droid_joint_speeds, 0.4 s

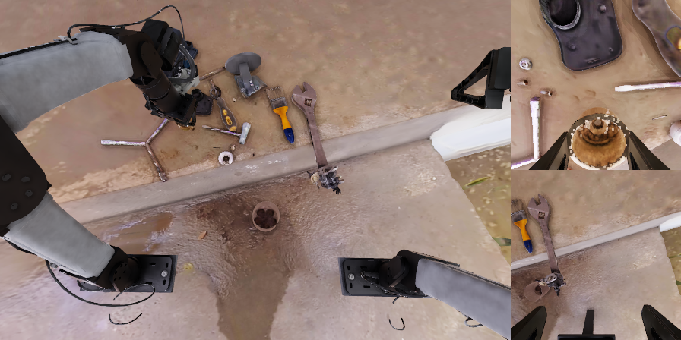R joints -13 76 97 -84 -7 -10, 271 -342 531, 46 1 -89, -1 -100 -2, 90. L joints -14 109 83 -55 1 6, 381 202 303, 15 -5 -99, -35 -94 0, 52. Camera 44 2 786, 37 1 -93, 2 -100 -1

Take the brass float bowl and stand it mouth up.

[0.00, 0.00, 0.00, 0.00, 0.00, 0.00, 0.02, 0.00, 0.00, 0.00, 0.00, 0.00, 0.00, 0.55]
